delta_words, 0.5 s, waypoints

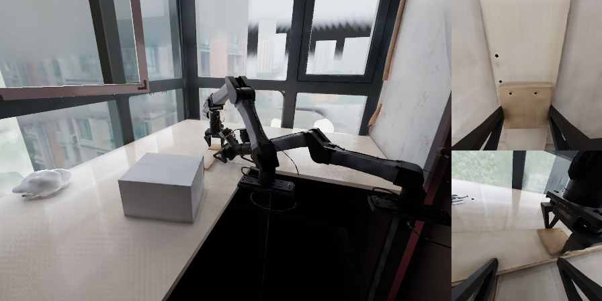R -26 409 1066, -81 26 53, 49 -19 85, 92. L -52 418 1168, 3 99 10, 97 0 -25, 67. Camera 446, 0 36 93, 100 0 0

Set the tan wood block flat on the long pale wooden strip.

R right 3 down 11 near 2 tipnear 2 tipright 3 L left 1 up 6 away 1 tipaway 0 open 16
